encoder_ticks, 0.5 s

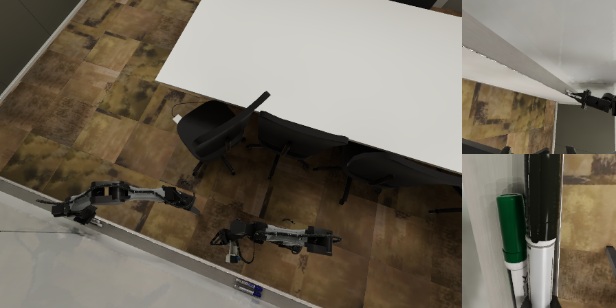R joints -60 127 95 -46 -10 33, 261 -696 23, 25 -7 -97, -97 2 -25, 13. L joints -80 66 28 10 -29 -92, 141 -9 168, 61 -68 -41, 11 -44 89, 37. Camera 92 55 1305, -33 -12 -94, -34 94 0
1369,3498,3128,1521,1929,2422,13,1138,2799,2372,2159,1718,1004,37

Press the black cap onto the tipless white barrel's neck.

1378,3493,3113,1544,1910,2428,0,1138,2799,2372,2159,1717,1004,38
